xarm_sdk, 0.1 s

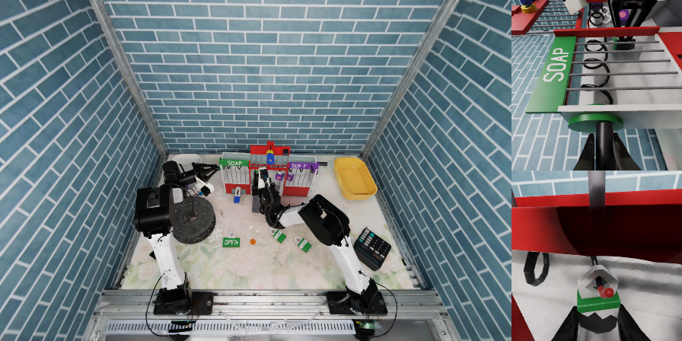R 491 35 130, 98 19 1, 19 -98 -1, 36. L 488 231 175, 43 -90 0, 0 0 -100, 17. Camera -126 60 893, 64 -1 -77, 0 -100 1
right.set_servo_cartesian([491.1, 34.6, 130.1, -22.5, -89.2, -146.3])
right.set_gripper_position(326)
left.set_servo_cartesian([488.1, 231.2, 175.2, -90.1, 0.3, -154.6])
left.set_gripper_position(154)

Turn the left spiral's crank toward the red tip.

right.set_servo_cartesian([480.2, 27.8, 135.8, -6.4, -88.2, -163.1])
right.set_gripper_position(0)
left.set_servo_cartesian([500.6, 231.0, 148.0, -92.3, -2.5, -145.1])
left.set_gripper_position(103)
